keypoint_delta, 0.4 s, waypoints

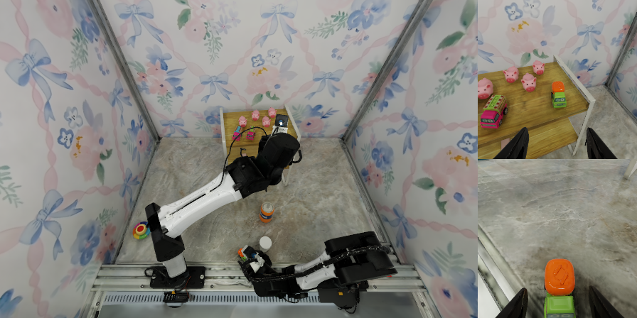R 26 855 190, -62 49 61, 69 -1 72, 57. L 130 455 451, 29 24 93, 96 -6 -28, 53. Camera 878, 0 78 63, 100 0 0

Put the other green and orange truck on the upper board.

R500500500527499529471500471 L502501501496502500505502498
